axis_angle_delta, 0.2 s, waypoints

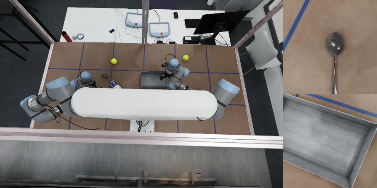R 425 -238 178, -9 9 -99, 36 -93 -11, 88. L 357 535 79, 0 0 -100, 90 44 0, 34. Camera -176 5 1581, 29 1 -96, 2 -100 0

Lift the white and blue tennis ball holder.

right position: -1.4 11.7 0.0; rotation: 0.22 -0.01 0.98 4.5
left position: 0.0 -0.2 -0.4; rotation: -0.16 -0.08 0.98 0.6; gripper: 3.5
